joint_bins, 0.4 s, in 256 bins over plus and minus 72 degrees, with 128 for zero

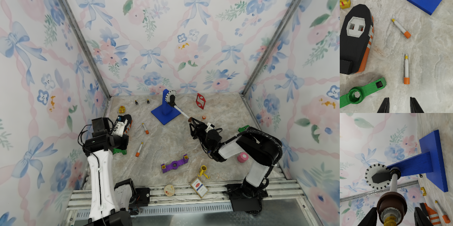R joints 41 105 29 73 17 105, 362 -53 145, 91 41 -5, -15 21 -96, 43. L joints 17 53 57 -63 17 26, 228 324 213, 54 -14 -83, -24 -97 1, 24. Camera -123 113 859, 62 -3 -78, -5 -100 1

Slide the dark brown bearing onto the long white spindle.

135 111 120 108 130 120 121 128 128 128 128 128 128 65
